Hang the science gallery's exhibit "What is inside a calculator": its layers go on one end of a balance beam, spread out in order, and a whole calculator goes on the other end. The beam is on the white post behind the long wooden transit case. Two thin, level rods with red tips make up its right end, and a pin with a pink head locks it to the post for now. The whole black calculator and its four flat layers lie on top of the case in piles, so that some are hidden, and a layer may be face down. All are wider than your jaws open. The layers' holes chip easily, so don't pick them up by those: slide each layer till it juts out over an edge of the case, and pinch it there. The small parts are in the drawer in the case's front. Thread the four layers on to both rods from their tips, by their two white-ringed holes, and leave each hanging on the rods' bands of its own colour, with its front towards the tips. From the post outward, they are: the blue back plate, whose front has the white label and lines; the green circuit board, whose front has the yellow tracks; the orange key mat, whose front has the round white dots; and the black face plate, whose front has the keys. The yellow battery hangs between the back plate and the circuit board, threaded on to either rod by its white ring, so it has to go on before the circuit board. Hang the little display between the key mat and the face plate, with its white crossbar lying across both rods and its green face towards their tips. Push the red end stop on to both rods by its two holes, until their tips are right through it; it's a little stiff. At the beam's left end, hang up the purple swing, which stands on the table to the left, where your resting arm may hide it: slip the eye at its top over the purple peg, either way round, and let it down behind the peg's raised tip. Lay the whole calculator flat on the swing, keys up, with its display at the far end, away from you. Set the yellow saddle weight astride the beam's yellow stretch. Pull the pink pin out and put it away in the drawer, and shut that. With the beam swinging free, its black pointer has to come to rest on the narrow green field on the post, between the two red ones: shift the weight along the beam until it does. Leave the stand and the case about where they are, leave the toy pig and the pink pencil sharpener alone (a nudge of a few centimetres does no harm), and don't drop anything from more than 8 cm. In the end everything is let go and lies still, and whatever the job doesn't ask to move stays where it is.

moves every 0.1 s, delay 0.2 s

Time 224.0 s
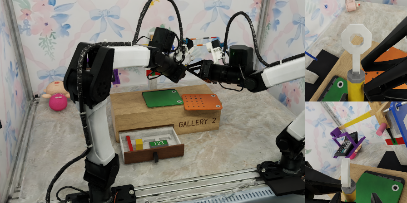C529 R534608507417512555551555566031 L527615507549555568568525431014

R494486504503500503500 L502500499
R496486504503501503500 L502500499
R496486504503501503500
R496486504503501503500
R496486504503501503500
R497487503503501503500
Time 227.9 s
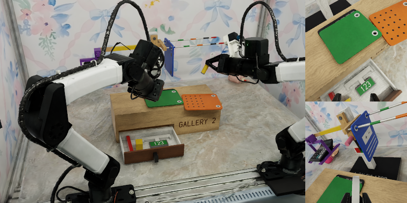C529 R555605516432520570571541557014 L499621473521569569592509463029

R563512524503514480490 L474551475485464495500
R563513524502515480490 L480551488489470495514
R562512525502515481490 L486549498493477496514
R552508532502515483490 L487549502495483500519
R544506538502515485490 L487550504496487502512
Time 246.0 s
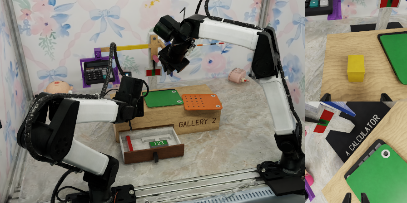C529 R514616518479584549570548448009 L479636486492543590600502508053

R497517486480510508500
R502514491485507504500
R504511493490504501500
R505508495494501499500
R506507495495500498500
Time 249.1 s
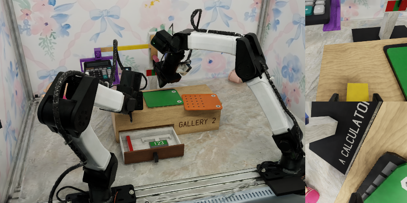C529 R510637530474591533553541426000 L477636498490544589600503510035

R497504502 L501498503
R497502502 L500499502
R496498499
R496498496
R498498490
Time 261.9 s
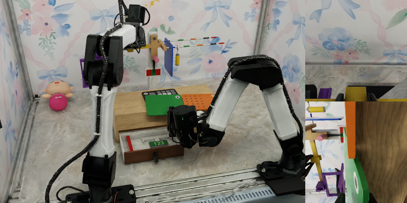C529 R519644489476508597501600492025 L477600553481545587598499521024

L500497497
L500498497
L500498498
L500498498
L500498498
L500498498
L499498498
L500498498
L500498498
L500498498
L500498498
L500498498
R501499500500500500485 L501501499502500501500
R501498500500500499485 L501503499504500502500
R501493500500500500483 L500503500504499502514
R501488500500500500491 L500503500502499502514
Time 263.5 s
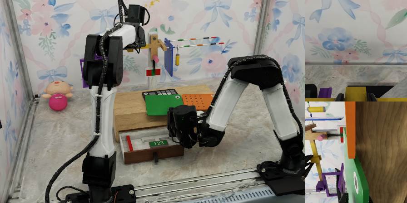C529 R519644489476508597501600492014 L476600553482544588598499521024

R501493500500499499495 L501504504501499501509
L502515508
R502491498499499496500 L505519502496499502500
R503482495499499494500 L506517494495499502500
R507471497500498491498 L508515482493501502500
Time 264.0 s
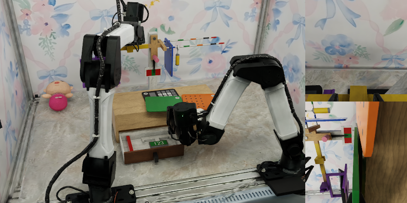C529 R518641490477507597500600492004 L476595550481540590598498521037

R510463500501497489498 L507513472491503501500
R521461507503496484498 L503509455488506501500
R532466512504494476498 L502510443485509501500
R542472517505494471498 L503513434482511501505
R544475519505494468498 L505516432480512501505
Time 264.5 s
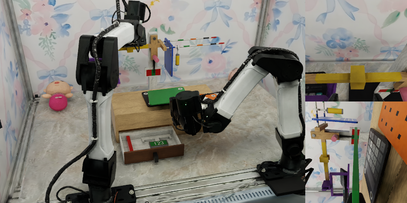C529 R522630490477509597512599493004 L477593539484544588598500518037

R541474518505493468498 L505513438482512501505
R540475517505492468498 L504510444484511500500
R539478517505491468498 L504516465487508501500
R538481517504490468498 L505522484489505501500
R537485518504489469497 L506527500490503501500
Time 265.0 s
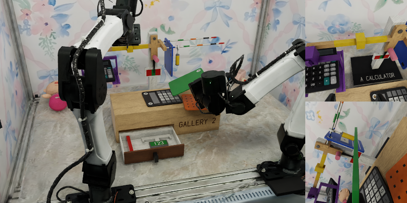C529 R541618499478512597545589500004 L476585512494552585600500507043

R536488519505488469497 L507530507490503501500
R537493521506488470497 L507527508491502501500
R536495523506487470497 L506525509492502501500
R536496525507487471497 L505522508493501501500
R534496526508487472497 L503514505496501501500
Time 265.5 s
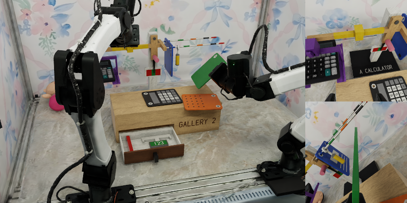C529 R560611510479514597573569505004 L476586509496556583600501504043

R533497526509486473497 L501504501
R531496526510485473497 L500498500
R529492527511486474497 L500497500
R526488528512486475497 L500497500
R519485534512488477497 L500497500
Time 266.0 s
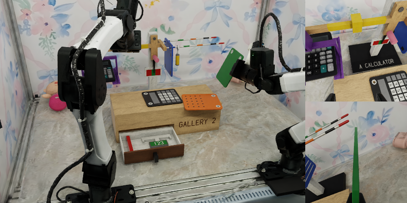C529 R582613525484519597592539508004 L478592510496561579600502503043

R515476540514490479497 L500497500
R501464550516491482497 L499497500
R492456558518492485497 L499497500
R480454561517493488497 L500497500
R474456561516495490497 L500497500
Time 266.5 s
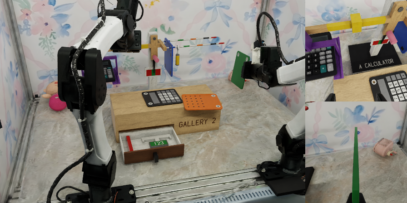C529 R594620542485527595599511512004 L478592510497561579600502503043

R474460545515497494497 L499497500
R474463530513498498497 L499497500
R474467518512498501497 L499497500
R473468516511498502497 L499498500
R480470511511498503497
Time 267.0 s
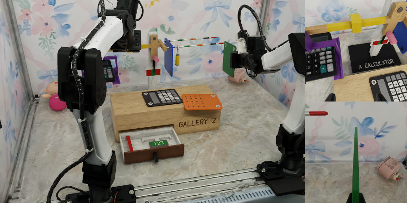C529 R585616561483524595598499518004 L478592510497561579600502503043

R488471506510499503497
R495471503510499503497
R497470503510499503497
R496470503510499503497
R496470503510499503497
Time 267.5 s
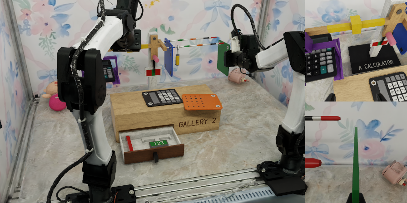C529 R581616564482524595598498519004 L478591510497560580600502503043

R496472502510499503497
R497478501508499502497
R497486499505499502497
R498491499
R499494498
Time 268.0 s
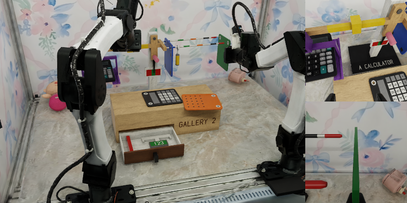C529 R580611565482517597598499519004 L478591510497560580600502503043

R499496498
R500497498
R500498498
hold
hold
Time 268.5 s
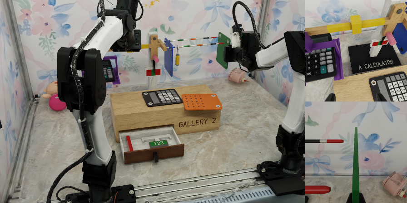C529 R580609565481515597598499519004 L478591510497560580600502503043

R500502500
R500502500
R500502500
R500503500
R500502500
R500502500
R499503500 L500510489499498499500
R497504499 L500520478498496499500
R496504499 L499525472498494498500
R496506499 L500523470499493498500
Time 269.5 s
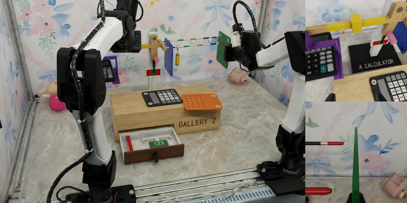C529 R580608565481514597598499519004 L478593508496561579600502503043

R496507499 L499522471499493497500
R497508499 L499524471498493498500
R499508499 L499526471498493498500
R501508500 L499527470497492498500
R503508500 L498529469497492498500
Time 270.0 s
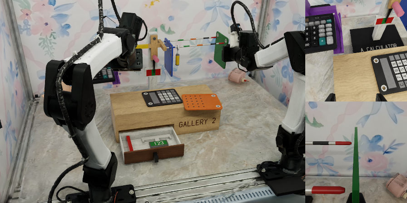C529 R577608564479514597598499521004 L479605495494565576600502507043

R503508500 L497529469496492498500
R502508500 L496532467495491498500
R502508500 L496532467495491499500
R502508500 L496534467494491499500
R501508500 L495536467494491499500
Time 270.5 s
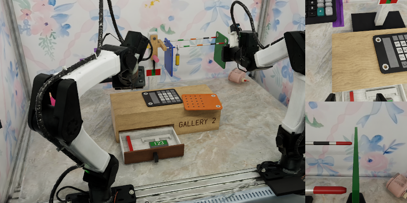C529 R577608564480514597598499520004 L480616482492567574599500511043

R501506500 L495535468494490499500
R500505501 L496537469494491499500
R500504501 L498537470494491500500
R500503501 L497535473494491500500
R500504501 L498537478495493501500
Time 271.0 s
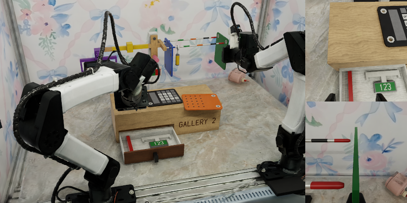C529 R578609564481514597598499519004 L482627471491571570599498514043

R500504501 L498539483496495501500
R500503501 L497530489497496502500
L499526497499496500508
L500523504501496498508
L499523505501496499500
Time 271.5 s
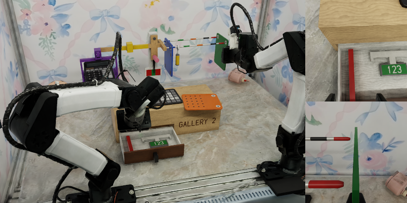C529 R577610564481515597598499519004 L484644462490576564599500517044

L497521503500497500505
L497516503499497501505
L495516501498497502500
L494515500497497502500
L494513499498498502500
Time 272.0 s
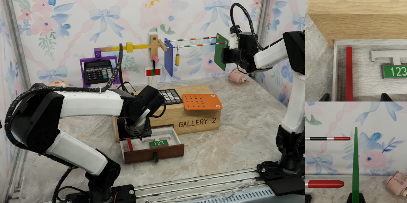C529 R577610564481515597598499519004 L484651463490575565598497518054

L494512498497498502500
L495512497497499503500
L495512497497499503500
L494512497497499503500
L495509497497499503500
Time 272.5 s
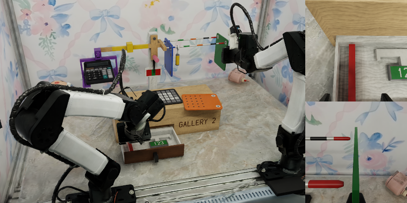C529 R577610564481515597598499519004 L483655463488576564598499520054

L495506498497499503500
L496505498497499503500
L496504498497499503500
L496504497497499503500
L496503498498499502500
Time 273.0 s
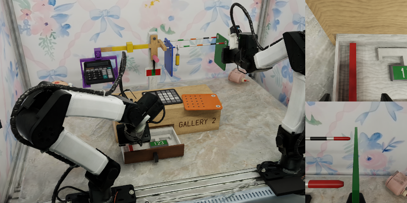C529 R577610564481515597598499519004 L483657463487576563598499521054

L496502498
L496501498
L497501498
L498501498
hold
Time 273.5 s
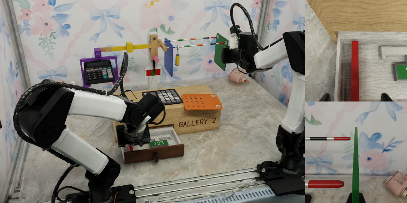C529 R577610564481515597598499519004 L482658463486577562598501521054

hold
hold
hold
hold
R500499500 L504504514502501498471
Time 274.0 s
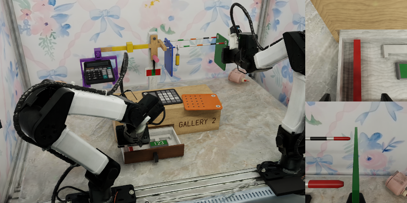C529 R577610564481515597598499519004 L481658462485578561598503521054

R500499500 L507509527504502497471
L508508526504503497484
L508513522503504498500
L506514519503504498500
L504509516503503497500
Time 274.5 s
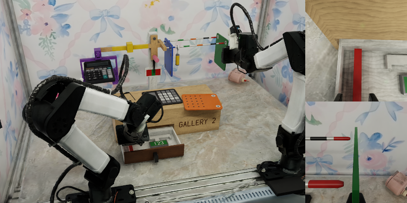C529 R577610564481515597598499519004 L481661467483578561597502523026

R498499499 L503511513502503498494
R496499499 L504510512502503498494
R497499499 L503509510502503499500
R495498499 L501509507500502500500
R494498499 L501507505
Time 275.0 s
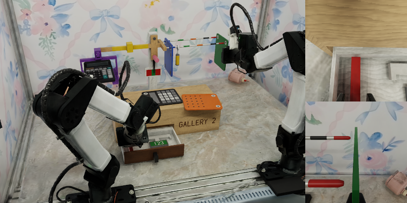C529 R577611564481515597598499519004 L480666471484577561597502523021

R495499499 L500508504500501500500
R494498499 L501506503
R495498499 L502504502
R495499499 L502502502
R496500500 L502501502
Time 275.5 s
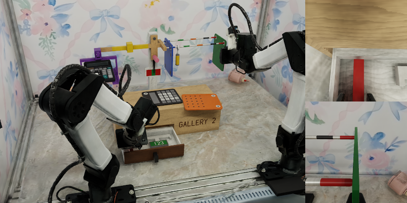C529 R575611563480515597598499520004 L479669472483578560597503523021

R495500500 L502502502
R494500500 L502502501
R495500500 L502502501
R497500501 L502501500
L501500501
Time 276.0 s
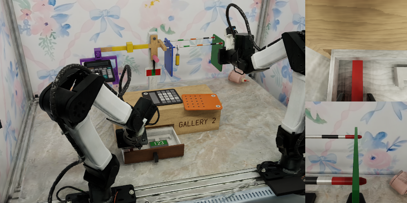C529 R573611562480515597598499520004 L479669473484578561597503523021

hold
hold
hold
hold
hold
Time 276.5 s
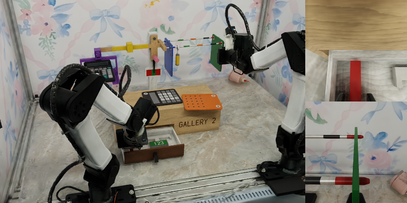C529 R573611562480515597598499520004 L480669473484578561598502522021

hold
hold
hold
R498500500500501500509 L500501499499500500479
R495501499 L500501499499500500479
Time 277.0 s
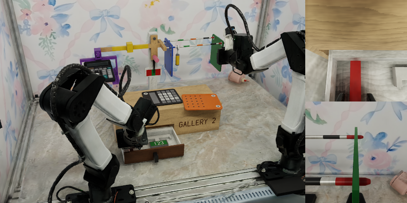C529 R572611563481515597598499520004 L480669473484578561598502522021

R488501497500502500514 L500501500499500500489
R482501496 L500500500500500500489
R473501494500501500496 L498497497498500501489
R470501492500501500490 L496494495496500502490
R467501491 L495484494495500502490
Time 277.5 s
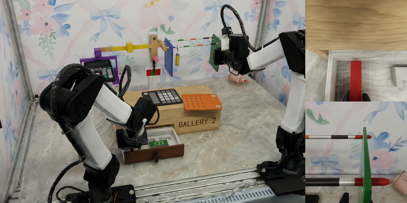C529 R568611562482515597598499518013 L480669473484578561598502522012

R466501491499500500500 L495474494496500502490
R467502492 L497465495497500502490
R468502492 L497462494
R470501493 L497460488498499502490
R471503493499501499500 L497458482498498502490
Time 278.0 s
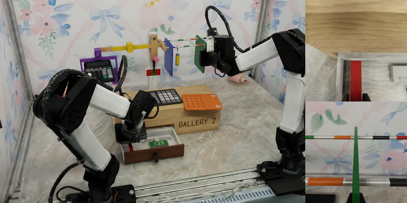C529 R552611558480514597598499520004 L479662472483579558597504522012

R480503495 L497465483498498502490
R483503495 L496463486499496502490
R483504495498500499500 L494461489500495503490
R483504495 L495460491501495503490
R485504496 L497456499504495501490
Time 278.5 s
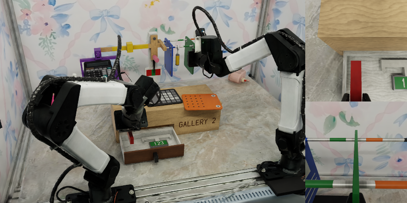C529 R541611556480513597598500521004 L480648468484581557597504522012

R489505497 L499456505505494500490
R493505498 L500458509506495499490
R493505497499499498500 L501466521505495499490
R492505497 L500474530504495500490
R493505497 L499482526503495501490
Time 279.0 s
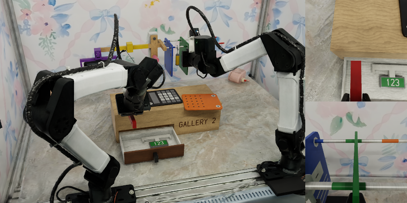C529 R535610554479513597598500521004 L482633470483579559597502525012

R494505498 L500486532504496500490
R497505498 L502487538505497499490
R499505499 L501487538506497498490
R499505499 L504487542506497498490
R499505499 L505486544506497498490
